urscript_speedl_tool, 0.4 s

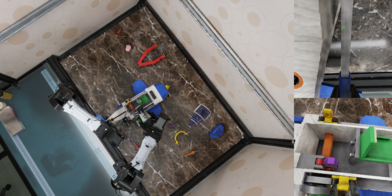R -27 1239 98, -42 69 58, 80 -2 61, 15. L -208 1254 5, -2 100 2, 52 3 -85, 12. Camera 1346, 0 99 15, 100 0 0

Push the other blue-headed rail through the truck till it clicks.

speedl(in_tool([0.000, -0.015, 0.002, 0.03, -0.01, 0.03]), a=5) # right
rq_move(255) # right
speedl(in_tool([0.001, -0.004, 0.000, -0.01, -0.02, 0.00]), a=5) # left
rq_move(255) # left
